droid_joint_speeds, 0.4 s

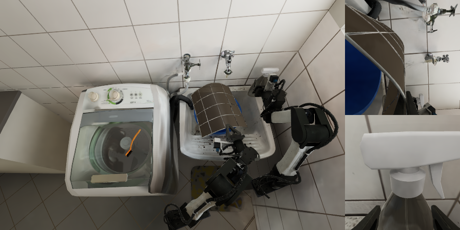R joints -22 113 48 61 -1 1, 486 -418 426, 93 -35 -8, -35 -94 -1, 71. L joints -68 122 50 76 -66 -83, 307 -114 420, 100 -3 3, -3 -6 100, 3. Camera 68 187 1217, 45 -6 -89, -32 -94 -10

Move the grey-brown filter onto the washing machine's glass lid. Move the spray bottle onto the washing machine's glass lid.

[0.00, 0.01, 0.00, 0.00, 0.00, -0.01, 0.67, 0.00, 0.02, 0.00, 0.01, -0.01, -0.01, 1.00]
